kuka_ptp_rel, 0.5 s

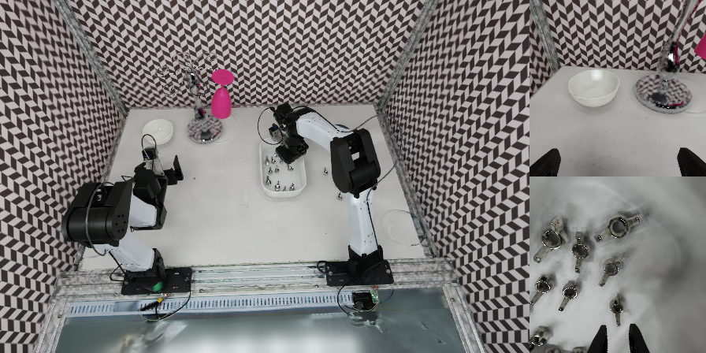R joints 25 124 99 -57 3 -10, 405 -126 57, 12 1 -99, 57 -82 6, 19. L joints 0 91 13 68 -3 -2, 372 317 122, 98 6 -19, 7 -100 3, 91. Camera -184 -2 891, 53 -3 -85, -4 -100 1

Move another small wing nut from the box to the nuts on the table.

R: PTP_REL {A1 -0.13, A2 -0.16, A3 -0.27, A4 0.24, A5 0.01, A6 -0.20}
R: GRIP(19.4)
